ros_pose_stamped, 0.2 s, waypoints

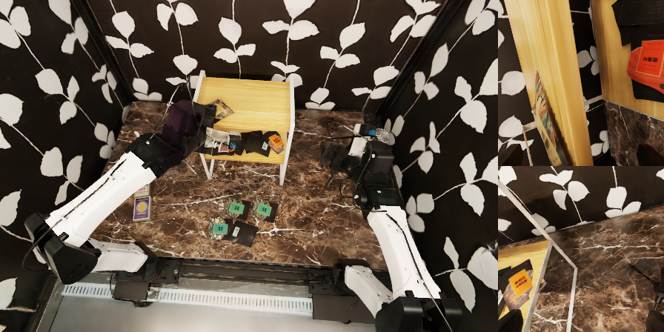R 348 -259 258, 88 23 -42, 6 -93 -37, 94. L 358 120 328, 83 -21 -52, -50 14 -86, 86. Camera -117 -13 890, 52 2 -85, 6 -100 1
right_pose: {position: {x: 0.3481, y: -0.2595, z: 0.2581}, orientation: {x: -0.841, y: 0.069, z: -0.507, w: 0.176}}
right_gripper: {position: 0.0942}
left_pose: {position: {x: 0.3583, y: 0.1204, z: 0.3276}, orientation: {x: -0.531, y: 0.690, z: -0.387, w: 0.304}}
left_gripper: {position: 0.0857}

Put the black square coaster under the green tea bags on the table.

right_pose: {position: {x: 0.3481, y: -0.2594, z: 0.2583}, orientation: {x: -0.841, y: 0.068, z: -0.508, w: 0.176}}
left_pose: {position: {x: 0.3624, y: 0.1181, z: 0.3083}, orientation: {x: -0.525, y: 0.694, z: -0.391, w: 0.300}}
left_gripper: {position: 0.0744}
